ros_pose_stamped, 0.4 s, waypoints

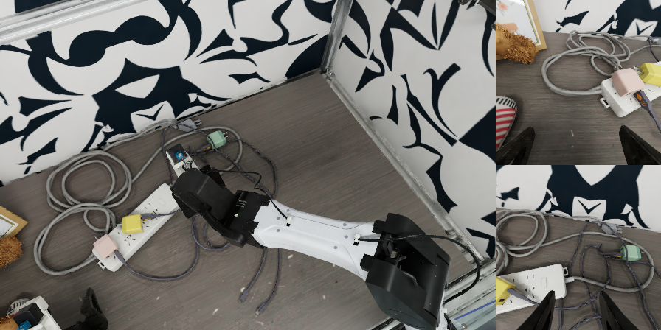R 506 -19 136, 81 15 -56, 18 -98 0, 50. L 386 307 64, 90 -9 -42, -6 -99 10, 95. Camera 164 -9 776, 43 -20 -88, -45 -89 -1
right_pose: {position: {x: 0.5060, y: -0.0192, z: 0.1363}, orientation: {x: -0.880, y: -0.080, z: -0.467, w: 0.044}}
right_gripper: {position: 0.0496}
left_pose: {position: {x: 0.3857, y: 0.3067, z: 0.0642}, orientation: {x: 0.842, y: 0.003, z: 0.536, w: 0.056}}
left_gripper: {position: 0.0951}

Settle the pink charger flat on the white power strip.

right_pose: {position: {x: 0.5397, y: -0.0562, z: 0.1177}, orientation: {x: -0.886, y: -0.086, z: -0.453, w: 0.045}}
right_gripper: {position: 0.0504}
left_pose: {position: {x: 0.3858, y: 0.3068, z: 0.0643}, orientation: {x: 0.842, y: 0.003, z: 0.537, w: 0.056}}
left_gripper: {position: 0.0952}
